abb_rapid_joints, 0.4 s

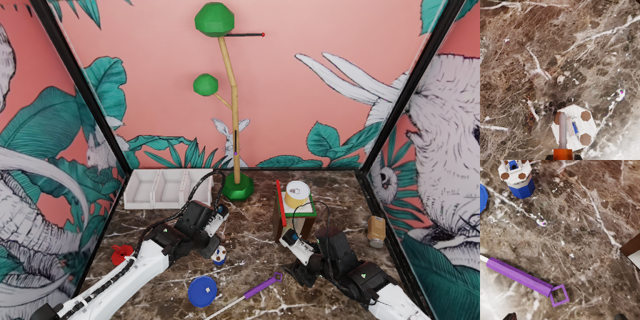R joints 28 59 44 -33 -16 -18, 240 -124 167, 43 55 -72, 78 -62 0, 60. L joints -32 81 66 -43 -1 9, 307 113 169, 45 -27 -85, -63 -77 -9, 11. Camera -48 15 882, 70 1 -71, 0 -100 -1
T_ROB_R: MoveAbsJ [27.7,59.3,44.4,-33.1,-16.3,-18.0], vmax, fine, tool0;
T_ROB_R: g_MoveTo 59.7;
T_ROB_L: MoveAbsJ [-31.9,81.4,65.9,-42.5,-0.9,8.7], vmax, fine, tool0;
T_ROB_L: g_MoveTo 10.9;

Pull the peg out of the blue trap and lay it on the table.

T_ROB_R: MoveAbsJ [25.8,57.2,46.8,-41.8,-15.2,-19.8], vmax, fine, tool0;
T_ROB_R: g_MoveTo 60.1;
T_ROB_L: MoveAbsJ [-44.8,104.6,72.2,-19.3,-29.5,-27.0], vmax, fine, tool0;
T_ROB_L: g_MoveTo 0.0;
